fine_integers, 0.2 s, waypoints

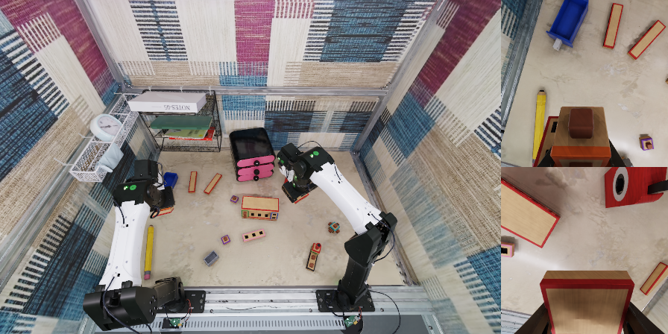R 319 -139 225, 20 -11 -97, 48 -85 19, 63. L 281 350 232, 41 10 -90, 27 -96 1, 31. Camera -105 47 911, 63 -1 -78, -1 -100 1
31895,-13931,22533,28721,7728,2541,6284,28115,35022,23188,-29920,-4136,-6735,3127

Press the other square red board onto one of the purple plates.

31124,-7524,20544,29586,7223,2156,2194,27510,35016,23104,-29902,-4160,-6567,0
